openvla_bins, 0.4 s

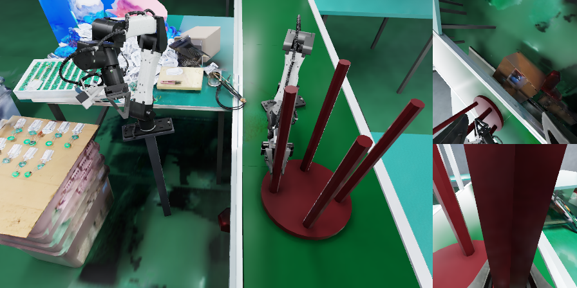R 190 84 887, -11 82 -56, -99 -5 12, 31. L -283 -93 870, 21 95 25, -35 -17 92, 80. Camera 867, 2 -66 -75

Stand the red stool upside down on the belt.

128 129 129 127 128 128 0 128 128 128 128 128 128 216
